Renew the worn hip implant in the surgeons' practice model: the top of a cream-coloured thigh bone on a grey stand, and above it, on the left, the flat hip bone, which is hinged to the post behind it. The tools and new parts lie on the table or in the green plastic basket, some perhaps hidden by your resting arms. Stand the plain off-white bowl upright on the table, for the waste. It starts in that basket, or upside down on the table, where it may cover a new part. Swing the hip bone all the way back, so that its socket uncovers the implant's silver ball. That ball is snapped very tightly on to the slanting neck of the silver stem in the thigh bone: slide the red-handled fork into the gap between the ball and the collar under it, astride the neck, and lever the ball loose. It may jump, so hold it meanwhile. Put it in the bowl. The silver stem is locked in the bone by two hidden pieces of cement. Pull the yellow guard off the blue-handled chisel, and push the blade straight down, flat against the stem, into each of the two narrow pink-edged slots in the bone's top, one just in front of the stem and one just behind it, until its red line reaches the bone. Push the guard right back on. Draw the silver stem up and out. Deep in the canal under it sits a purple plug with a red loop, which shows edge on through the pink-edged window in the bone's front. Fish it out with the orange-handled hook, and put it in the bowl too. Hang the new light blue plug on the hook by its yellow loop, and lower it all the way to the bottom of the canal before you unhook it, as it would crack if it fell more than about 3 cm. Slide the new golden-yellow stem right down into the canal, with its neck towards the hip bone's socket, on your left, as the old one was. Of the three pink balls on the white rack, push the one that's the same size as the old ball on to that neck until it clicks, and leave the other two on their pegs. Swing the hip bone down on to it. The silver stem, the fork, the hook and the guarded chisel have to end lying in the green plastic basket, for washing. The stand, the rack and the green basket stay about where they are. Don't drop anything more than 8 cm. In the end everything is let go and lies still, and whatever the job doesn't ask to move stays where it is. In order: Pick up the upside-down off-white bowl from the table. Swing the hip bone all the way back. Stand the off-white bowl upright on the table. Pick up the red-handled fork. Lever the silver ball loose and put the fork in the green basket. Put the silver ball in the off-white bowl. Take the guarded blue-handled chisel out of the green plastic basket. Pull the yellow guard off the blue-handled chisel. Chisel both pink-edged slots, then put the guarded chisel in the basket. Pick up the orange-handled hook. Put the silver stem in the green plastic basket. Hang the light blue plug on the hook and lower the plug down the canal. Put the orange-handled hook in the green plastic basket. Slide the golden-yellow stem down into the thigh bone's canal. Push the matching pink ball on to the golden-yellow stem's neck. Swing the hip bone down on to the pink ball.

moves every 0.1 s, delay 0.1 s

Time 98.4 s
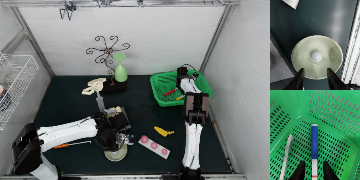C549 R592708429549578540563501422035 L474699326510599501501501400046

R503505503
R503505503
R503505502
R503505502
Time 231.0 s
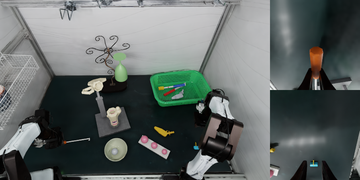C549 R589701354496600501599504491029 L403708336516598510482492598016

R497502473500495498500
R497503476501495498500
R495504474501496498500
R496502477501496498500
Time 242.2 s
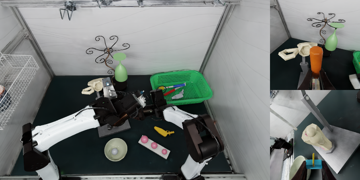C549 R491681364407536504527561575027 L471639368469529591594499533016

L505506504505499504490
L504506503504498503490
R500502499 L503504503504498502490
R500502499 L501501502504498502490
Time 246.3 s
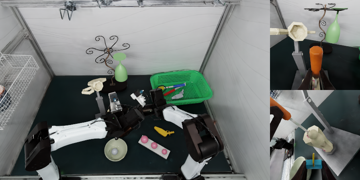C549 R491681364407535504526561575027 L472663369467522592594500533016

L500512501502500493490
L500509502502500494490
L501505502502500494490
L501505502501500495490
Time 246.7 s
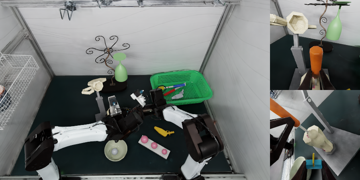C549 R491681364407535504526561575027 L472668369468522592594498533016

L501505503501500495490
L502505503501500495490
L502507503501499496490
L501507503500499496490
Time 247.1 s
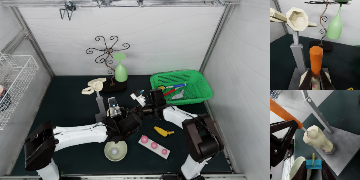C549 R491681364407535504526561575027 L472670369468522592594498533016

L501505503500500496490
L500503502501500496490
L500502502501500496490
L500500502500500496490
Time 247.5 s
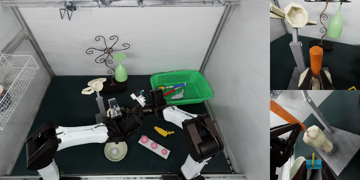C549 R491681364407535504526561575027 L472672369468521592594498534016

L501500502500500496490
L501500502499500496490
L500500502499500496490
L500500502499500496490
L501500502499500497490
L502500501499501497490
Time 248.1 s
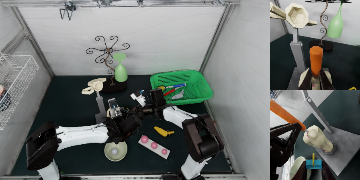C549 R491681364407535504526561575027 L472672369467521592594497534015

L503500501499501497490
L503500501499501497490
L503500501499501497490
L503500501
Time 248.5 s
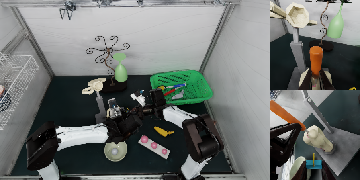C549 R491681364407535504526561575027 L472672369467521592594497534015

L503500501
L503499501
L502499500500501500490
L501499500499501501490
L500499500499500503490
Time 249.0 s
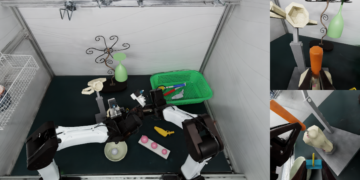C549 R491681364407535504526561575027 L472672369467522592594497534015

L500499500498500505490
L500498500498500506490
L498498500499500506490
L496498499500499506490
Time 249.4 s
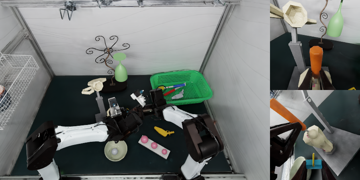C549 R491681364407535504526561575027 L472672369468525592594499533015

L494497499501499505490
L493498498501499505490
L491498498501499505490
L491497497501499505490
L491497497501499506490
L491495497501499506490
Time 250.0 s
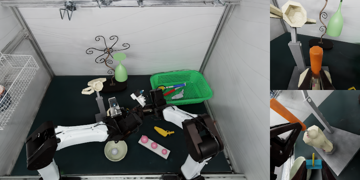C549 R491681364407535504526561575027 L472672369469525592594499533015

L491493498501499506490
L491490498501499506490
L491487498501499506490
L492484499501498506490
L492481499502498506490
L493477499502498506490
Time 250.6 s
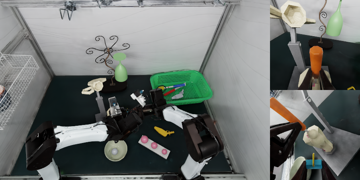C549 R491681364407535504526561575027 L472671369469526592595499532016

L492477499502498506490
L491474499502498506490
L491473498503498506490
L491476498503498505490
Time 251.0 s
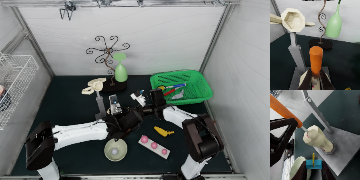C549 R491681364407535504526561575027 L473668370469527591595501532016

L491476498503498505490
L491476498503498505490
L491476498504498504490
L491477498504498504490
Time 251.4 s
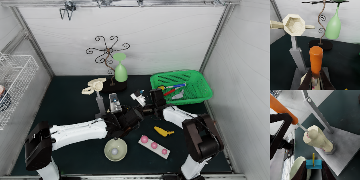C549 R491681364407535504526561575027 L473665370469527591595502532016

L491477498504498503490
L492476499505498503490
L492477499505497503490
L492479499505497503490
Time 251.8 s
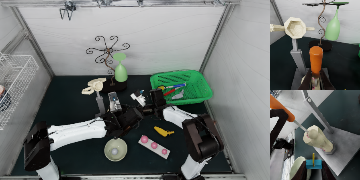C549 R491681364407535504526561575027 L473663370469527591595501532015

L492481499504497503490
L492484499505497503490
L492485499505497503490
L492485499505497503490
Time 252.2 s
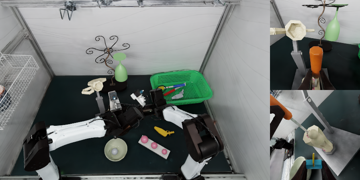C549 R491681364407535504526561575027 L473662370469527591595501532015

L492486499505497503490
L492487499504497503490
L494490499503498503490
L496495499502499504490
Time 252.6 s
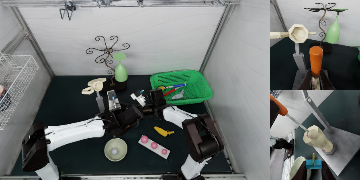C549 R491681364407535504526561575027 L472658370468524592594499533015

L497499499500499504490
L498502500
L499502500
L499502500
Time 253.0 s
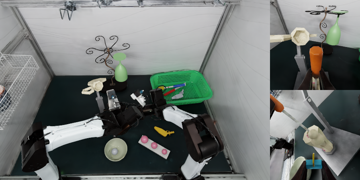C549 R491681364407535504526561575027 L471658369467523592594501534015

hold
hold
hold
L501502501
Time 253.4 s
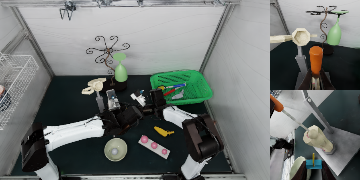C549 R491681364407535504526561575027 L471658369467523591594502534015

L501503500
L501503500
L501504500
L502504500
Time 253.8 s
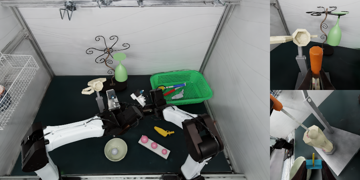C549 R491681364407535504526561575027 L470657369466522591594501534015

L503505500500501498490
L505506500501501496490
L506508499501502495490
L506511499501502493490
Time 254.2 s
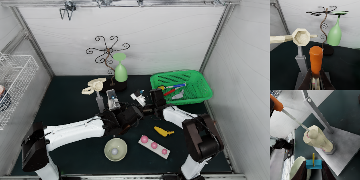C549 R491681364407535504526561575027 L471658369466522591594502534015

L507514499501502492490
L508514498501502490490
L509517498501502490490
L509520498501503490490
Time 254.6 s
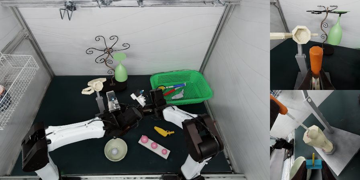C549 R491681364407535504526561575027 L470660369466521591594500535015

L510524498501503491490
L510527498500503492490
L511525499500503493490
L510524499499503493490
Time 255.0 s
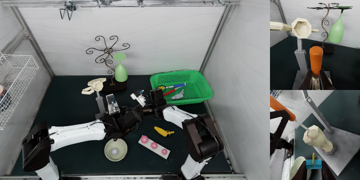C549 R491681364407535504526561575027 L470666369465521592593499536016

L510521498499504493490
L509518498499504493490
L509516498499504494490
L509516499498504494490
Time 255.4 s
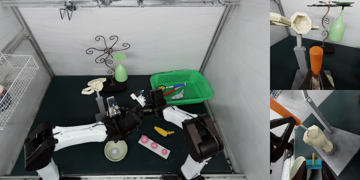C549 R491681364407535504526561575027 L470668369465519592593499536015

L507516500497504494490
L505516500496504494490
L502516499496504494490
L500516499496504494490
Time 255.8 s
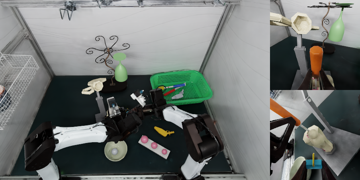C549 R491681364407535504526561575027 L470668369465518592593499536015

L499517498495504495490
L498517497494504496490
L498517497494505498490
L497517496494505498490
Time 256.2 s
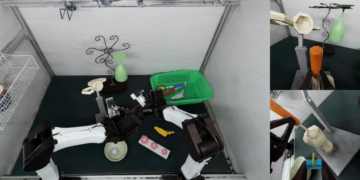C549 R491681364407535504526561575027 L469668368465517592593496536015

L498517496493505498490
L500516497493505499490
L500516498493505500490
L500516498493505500490
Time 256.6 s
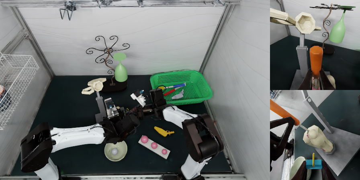C549 R491681364407535504526561575027 L468668368465517592593494536015

L500516498493505500490
L501516498493505500490
L501516498492505501490
L502515499493504502490
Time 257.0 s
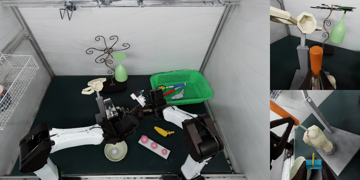C549 R491681364407535504526561575027 L468668368466517592593492536015

L503515498493504503490
L503515498493504503490
L503514498493504503490
L503514498494504503490
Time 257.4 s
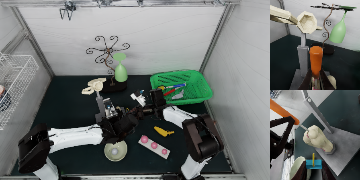C549 R491681364407535504526561575027 L467668368466518592593491536016

L503514499494503503490
L502514499494503504490
L502514499494503504490
L503514499494503504490
L503514499494503504490
L503514499494503504490
L503514499494503504490
L503512498494503505490
L502511498494503505490
L503507499494503505490
L503504499494503505490
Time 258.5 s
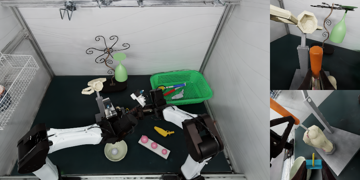C549 R491681364407535504526561575027 L467668368467519592593491536016

L504501500494502505490
L504497499495502504490
L505495498496502504490
L505492498499501503490
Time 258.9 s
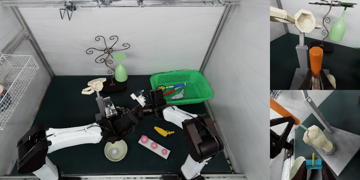C549 R491681364407535504526561575027 L468668368469523592594493534016

L506492499500500502490
L508491499501500501490
L511491500
L512491501503499499490
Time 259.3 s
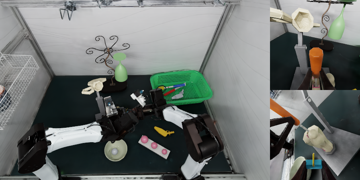C549 R491681364407535504526561575027 L469668368469525592594496533016

L512491501504499499490
L512491500504499497490
L512491500505499497490
L512491500505499497490
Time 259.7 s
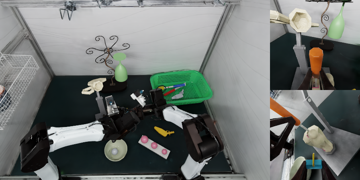C549 R491681364407535504526561575027 L469668368468526591594498533016

L511491500505500496490
L511490500505500496490
L510489500505500495490
L510489500505500495490
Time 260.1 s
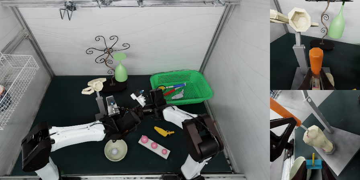C549 R491681364407535504526561575027 L470669369468525591594499533016

L510489500505500495490
L509489500505500495490
L508489500504500495490
L506490500504500494490
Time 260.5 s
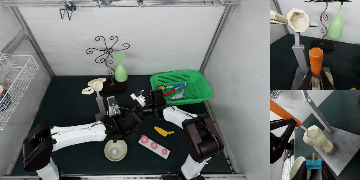C549 R491681364407535504526561575027 L471669368468524591594501533016

L506490500503500493490
L506491500503500493490
L505491501503500493490
L505493501503500493490
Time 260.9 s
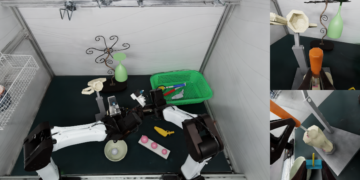C549 R491681364407535504526561575027 L471668368468524592594502533016

L504494502503499493490
L503494503503499493490
L503494502503499493490
L503495502503499493490
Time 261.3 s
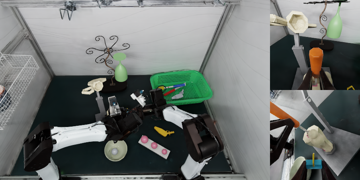C549 R491681364407535504526561575027 L471668368468524592595502532016

L503495502503499493490
L503495502503499493490
L503495502503499493490
L503495502503499493490
L503495502502499494490
L503495502502500494490
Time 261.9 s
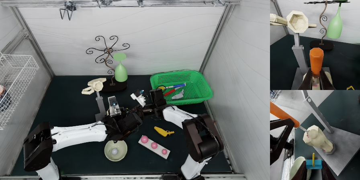C549 R491681364407535504526561575027 L471668368468524592594501533015

L503495502502500494490
L503496502503500494490
L503495502503499494490
L500497503501499495490
L498499503499499495490
L495500503498500496490
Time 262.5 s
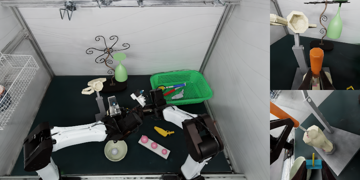C549 R491681364407535504526561575027 L471668368468524592594501533015

L492501503496500496490
L490500503496500497490
L489500503495499497490
L489497501496499498490
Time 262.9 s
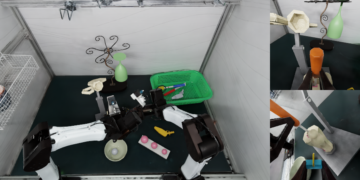C549 R491681364407535504526561575027 L470668368468526591594499533015

L490495500497499500490
L492492498
L493489497498501501490
L490490496498500504490
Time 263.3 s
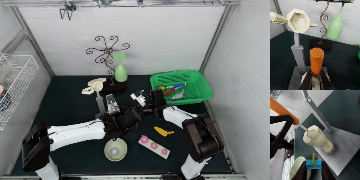C549 R491681364407535504526561575027 L471667369469528591594495533015

L490489495498500504490
L491490496499500504490
L492492496499500503490
L495493497
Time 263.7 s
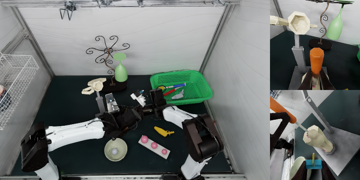C549 R491681364407535504526561575027 L471665369470529591594494533015

L497494498500500502490
L499495499
L502497499501500501490
L502497500
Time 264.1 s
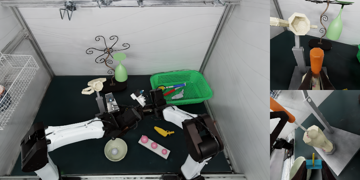C549 R491681364407535504526561575027 L471664369470530591594494533015

L502497500
L502497500
L502497500
L501497500
L501497499
L501497499
L501497499
L501497500
L501497500
L500497500
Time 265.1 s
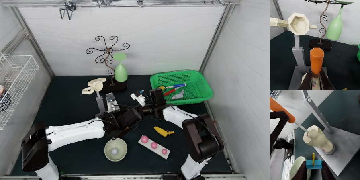C549 R491681364407535504526561575027 L471664369470529591594495533015

L500497500
L500497500
L500497500
L500497500
L501499500
L501500500
L502503501
L502506501501500499490
L502510501
L502514502
L501518502
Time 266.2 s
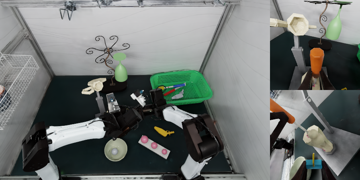C549 R491681364407535504526561575027 L472664368470529591594496533015

L500522502
L499524502
L498526503499499497490
L498527503497499497490
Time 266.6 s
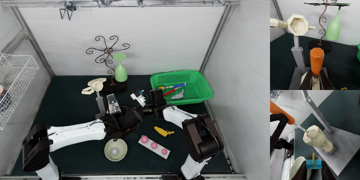C549 R491681364407535504526561575027 L472665368469525592594496533015

L498527503497500498490
L496527503496500498490
L494527503496500499490
L492527502495500500490
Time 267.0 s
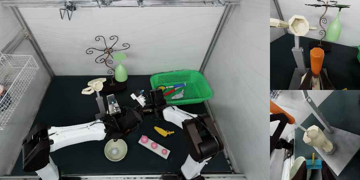C549 R491681364407535504526561575027 L472665368469524592594495533016

L489528501495500500490
L487528500494500501490
L485528500493500502490
L485528500492500504490
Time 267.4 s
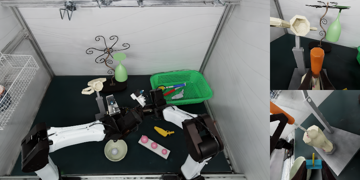C549 R491681364407535504526561575027 L471665368469523592594493533016

L484528500492500504490
L484528500492500505490
L484528500492500505490
L485528500492500505490
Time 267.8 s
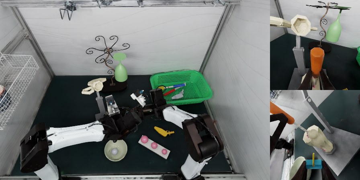C549 R491681364407535504526561575027 L471665368469523592594492533016

L485528500492500505490
L485528500491500506490
L485528500491500506490
L487528500491500506490
